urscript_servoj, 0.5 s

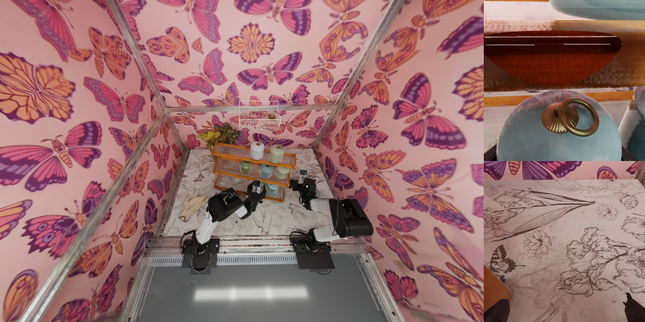R joints 1 86 21 39 6 1, 374 -311 80, 89 -7 -44, -7 -100 2, 94. L joints -57 123 45 65 -36 -6, 346 -40 69, 93 -33 -18, -34 -94 -1, 75. Camera -114 70 893, 63 0 -77, -1 -100 -1
servoj([0.0205, 1.5033, 0.3672, 0.6768, 0.0996, 0.0133]) # right
rq_move(0) # right
servoj([-0.9897, 2.1459, 0.7851, 1.1428, -0.6325, -0.1109]) # left
rq_move(51) # left

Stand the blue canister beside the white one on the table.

servoj([-0.9930, 2.1208, 0.7740, 1.1446, -0.6260, -0.0984]) # left
rq_move(96) # left
